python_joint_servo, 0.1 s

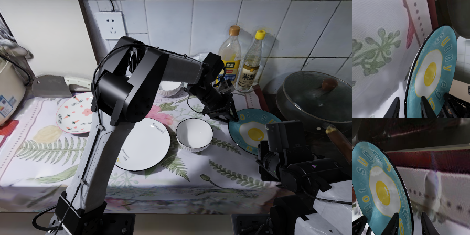R joints 10 32 10 -31 16 98, 194 -244 30, 61 -17 -77, -78 0 -62, 31. L joints -37 132 97 -34 43 -20, 327 -168 34, -21 -69 -69, -35 -60 71, 29. Camera -88 14 544, 64 1 -77, 0 -100 -1
right.servo_j([0.168, 0.563, 0.180, -0.545, 0.279, 1.706])
right.gripper.move(0.031)
left.servo_j([-0.653, 2.306, 1.697, -0.602, 0.743, -0.344])
left.gripper.move(0.029)

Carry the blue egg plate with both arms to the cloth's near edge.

right.servo_j([0.156, 0.565, 0.179, -0.544, 0.261, 1.695])
right.gripper.move(0.000)
left.servo_j([-0.655, 2.305, 1.676, -0.581, 0.725, -0.359])
left.gripper.move(0.000)
